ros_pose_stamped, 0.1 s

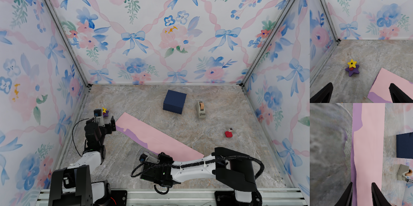R 189 40 41, 76 2 -65, 61 -33 71, 30. L 357 352 142, 96 9 -27, 8 -100 -4, 92. Camera -123 75 874, 63 0 -78, 1 -100 0
right_pose: {position: {x: 0.1887, y: 0.0400, z: 0.0407}, orientation: {x: 0.738, y: 0.528, z: 0.350, w: 0.234}}
right_gripper: {position: 0.0297}
left_pose: {position: {x: 0.3567, y: 0.3517, z: 0.1419}, orientation: {x: -0.797, y: -0.021, z: -0.603, w: 0.039}}
left_gripper: {position: 0.0916}

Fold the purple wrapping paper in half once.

right_pose: {position: {x: 0.1719, y: 0.0506, z: 0.0869}, orientation: {x: 0.759, y: 0.528, z: 0.331, w: 0.189}}
right_gripper: {position: 0.0296}
left_pose: {position: {x: 0.3567, y: 0.3517, z: 0.1419}, orientation: {x: -0.797, y: -0.021, z: -0.602, w: 0.039}}
